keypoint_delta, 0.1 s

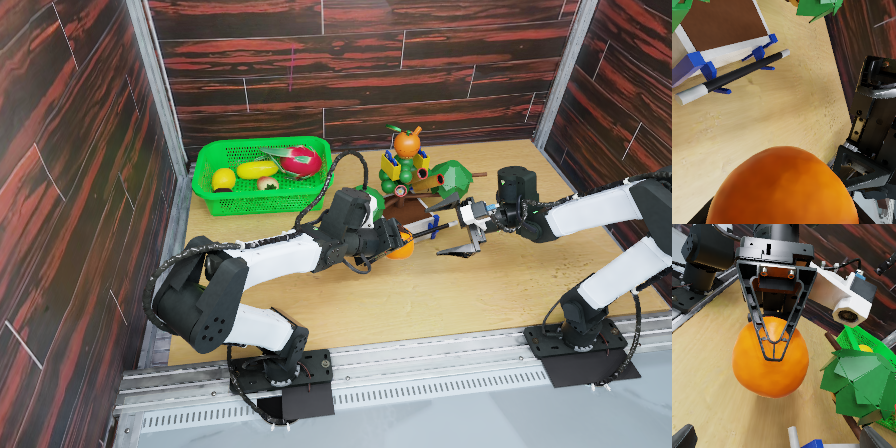R 212 667 687, -98 17 -13, -20 -50 84, 92. L 130 683 668, 74 50 46, 63 -76 -19, 70. Camera 835, 0 68 73, 100 0 0

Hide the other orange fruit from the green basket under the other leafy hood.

R490502498500502497499497504 L502500503492505506512484502
